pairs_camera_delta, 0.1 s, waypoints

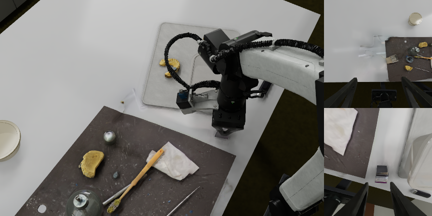R 146 35 820, 1 55 83, 14 -83 54, 46. L -232 314 350, -41 26 88, 51 -73 45, 94. Camera 776, 0 -53 -85

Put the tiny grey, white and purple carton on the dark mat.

R: position x=+0 y=+7 z=+19 rotation rx=+1.4 ry=-1.4 rz=-1.4 grip=-1
